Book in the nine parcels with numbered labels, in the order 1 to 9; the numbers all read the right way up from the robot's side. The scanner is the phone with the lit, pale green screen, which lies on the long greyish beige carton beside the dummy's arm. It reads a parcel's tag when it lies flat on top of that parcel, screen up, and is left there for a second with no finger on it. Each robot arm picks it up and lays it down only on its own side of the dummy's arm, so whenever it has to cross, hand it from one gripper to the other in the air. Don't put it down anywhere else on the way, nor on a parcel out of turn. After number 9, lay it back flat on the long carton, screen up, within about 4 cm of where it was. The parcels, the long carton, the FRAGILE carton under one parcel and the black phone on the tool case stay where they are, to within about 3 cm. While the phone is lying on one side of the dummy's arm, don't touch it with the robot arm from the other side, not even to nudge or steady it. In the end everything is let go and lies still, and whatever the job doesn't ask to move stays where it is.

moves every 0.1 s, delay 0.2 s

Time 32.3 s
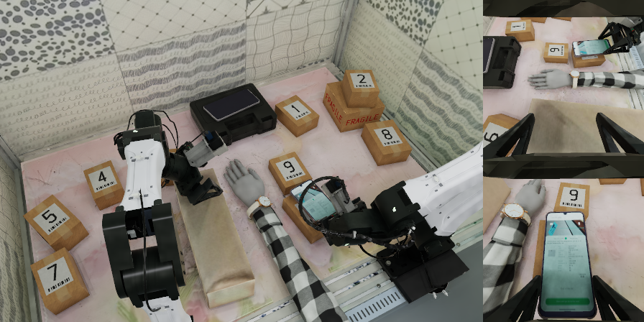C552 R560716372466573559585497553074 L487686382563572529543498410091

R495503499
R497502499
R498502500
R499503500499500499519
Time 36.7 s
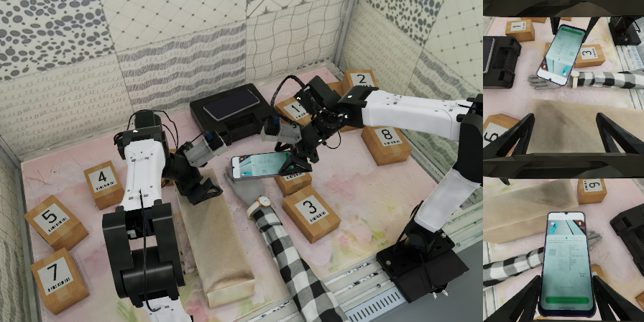C552 R524691399439579488483502598074 L487686382563572529543498410091

R486492490497479509490
R490489489497486508490
R492487490496490508490
R492487492496493508490
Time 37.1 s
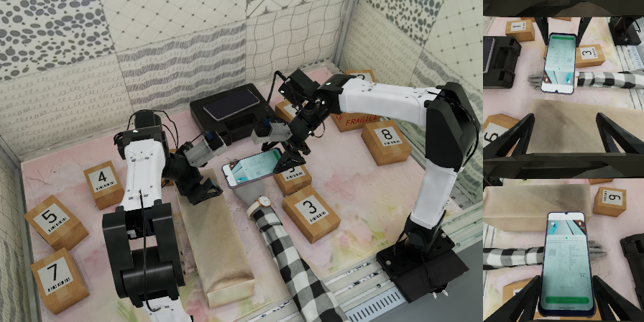C552 R521693400442578476463501593074 L487686382563572529543498410091

R492488493495495508490
R492489493495496507490
R492489494495497507490
R492490494496497507490
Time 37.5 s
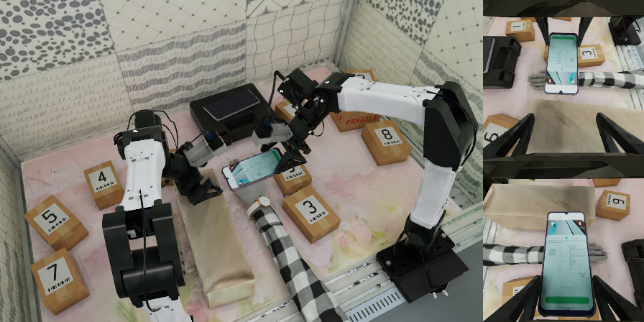C552 R521692399442577474459501591074 L487686382563572529543498410091

R494492495496498505490
R495494497498499504490
R496496499499499503490
R498498500
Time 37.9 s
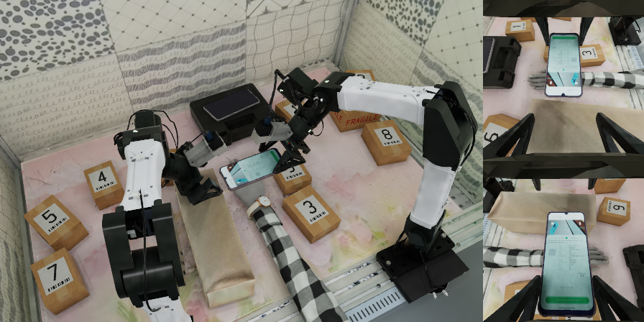C552 R520690398440574470457502590074 L487686382563572529543498410091

hold
hold
hold
hold
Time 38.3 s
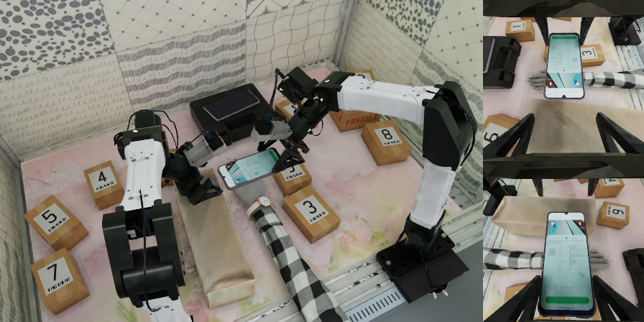C552 R519690397438573469457502590074 L487686382563572529543498410091

L505503503
L510506506
L521509512
L530513515
L531515516
L526516516497499501500
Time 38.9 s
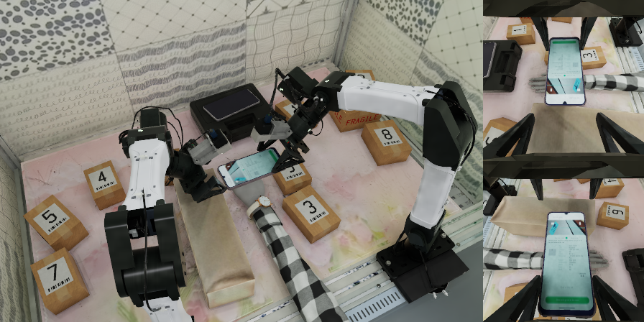C552 R519690398438573469457502590074 L492686385564571529542500409091

L516516514497498501500
L510514511497497501500
L504510509498497501500
L502508506
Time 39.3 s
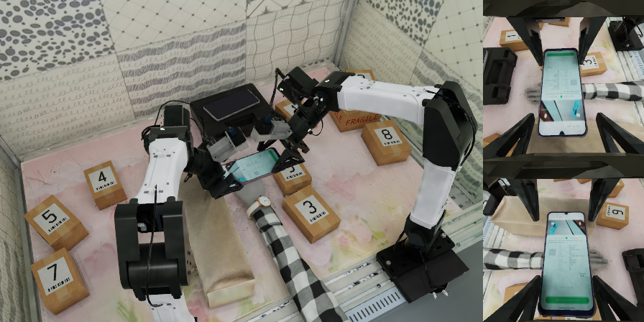C552 R519690398438573469457502590074 L500688388564571528541499409091

L500508505
L500509504
L500509504
L500509504
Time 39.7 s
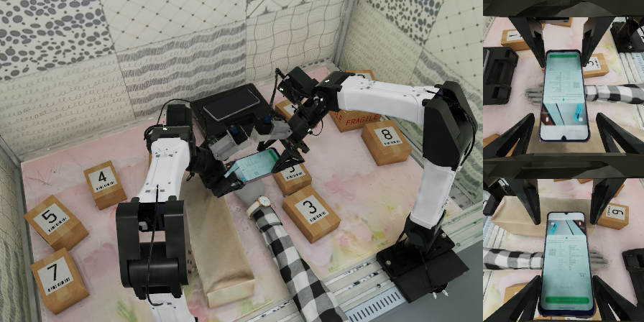C552 R519690398438573469457502590074 L500688388564571529542499409091

L501508503
L501505502
hold
hold
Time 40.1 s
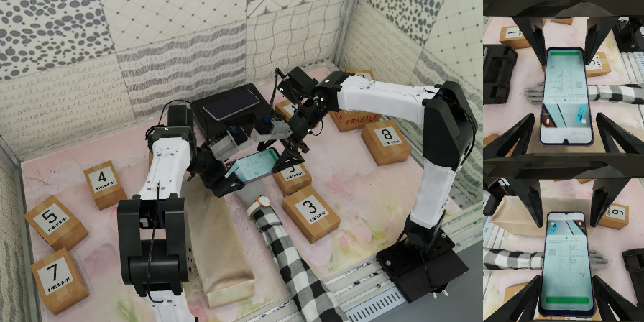C552 R519690398438573469457502590074 L500690389563572528543498410091

hold
hold
L500500499500500500460
L500500499500500500460
L500501499500500500460
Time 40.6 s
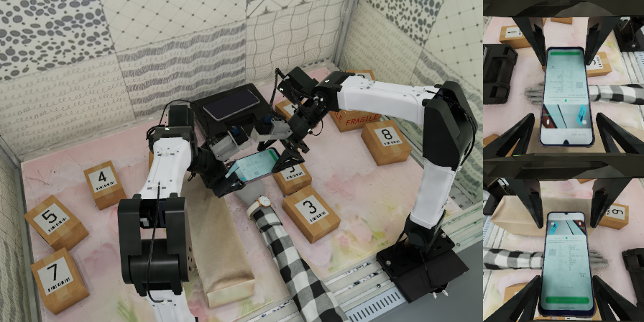C552 R519690398438573470457501590074 L500690389563572528543498410074

L500500500500500500460
L500500499500500500460
R500500499500500500519
R500500499500500500519
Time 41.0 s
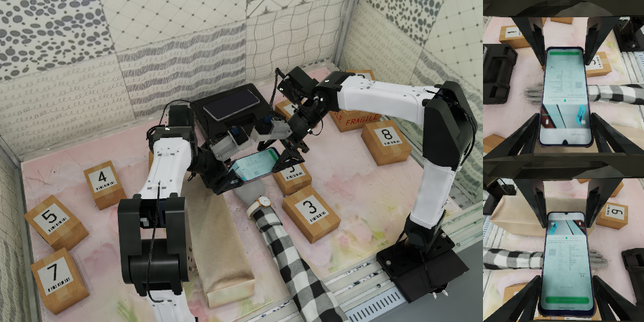C552 R519690398438573470457501590074 L500690389563572528543498410074

R500500499500500500517
R501501498 L501498500
R502502498 L502496500
R502502498 L502496500
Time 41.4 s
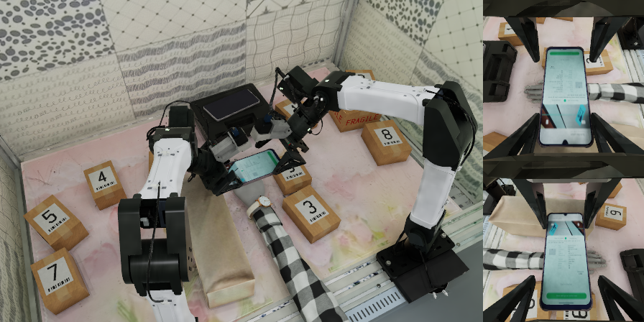C552 R519689398438572470457500590091 L500691389561574528544498410074

R507500500 L502496500
R512498503 L502496500
R525495509 L496497501501498498490
R536492513498500500500 L490497501501494498490
R540491513 L473497502501485498490
R538490509 L457495504502476498490
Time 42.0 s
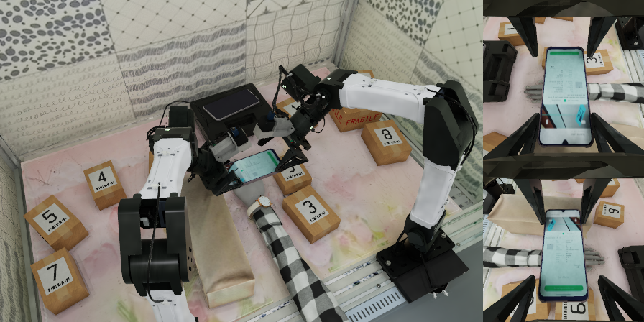C552 R523689402437572471459501591091 L499692389561574528544497410074

R528492501499497501500 L439487507504467500490
R520493497499496501500 L430481511507461502490
R512494494499497501500 L425480513507458503490
R508494493 L422483513506457504490
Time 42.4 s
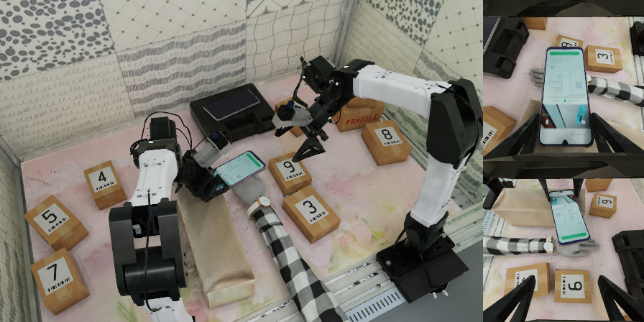C552 R533688407437572471459501591091 L484694388553574541567492426074

R506494494 L419486514505456504490
R505494494 L418488513505455505490
R505495495 L416490512506454505490
R505495495 L415490511506453506490
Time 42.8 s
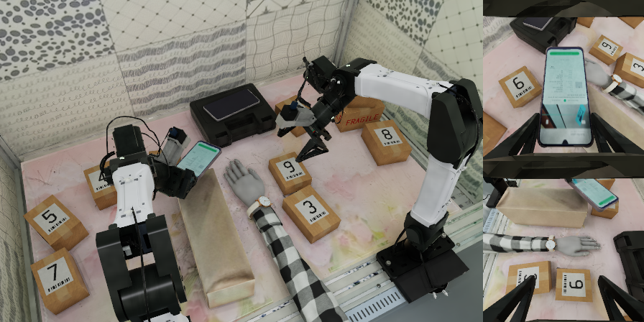C552 R533688407437571470458501591091 L462694390531575558592492460074

R504496496 L413493512507453507490
R503499497 L412497512507453508490
R501501498 L416505512506456508490
R501502499 L419514510504458507490
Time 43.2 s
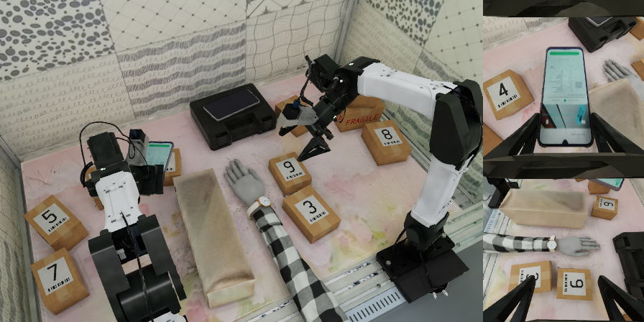C552 R534686406436571470457500591091 L440696391503576565600494502074

R500502499 L430514508504463507490
R500502500 L438508507505468508490
R500502500 L450497508507475509490
R500502500 L458490508507481510490
